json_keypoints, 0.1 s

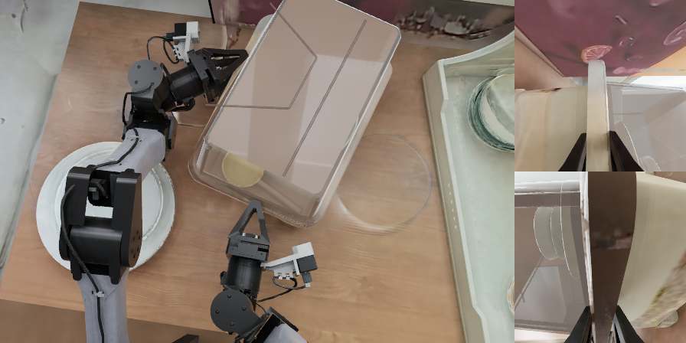R 327 48 124, 100 -4 -5, -5 0 -100, 21. L 601 115 123, 58 -82 1, 0 1 100, 21. Camera 193 26 896, 25 4 -97, 14 -99 0
{"right": {"points": [207.1, 52.4, 130.1, 328.0, 48.0, 144.3, 325.8, 47.8, 103.0]}, "left": {"points": [531.9, 213.3, 122.3, 601.3, 115.6, 143.9, 601.4, 115.2, 102.8]}}

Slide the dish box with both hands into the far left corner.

{"right": {"points": [205.2, 22.3, 137.7, 325.5, 22.3, 142.4, 324.6, 22.1, 122.4]}, "left": {"points": [490.5, 274.4, 128.5, 571.3, 185.5, 136.6, 570.9, 185.6, 116.6]}}
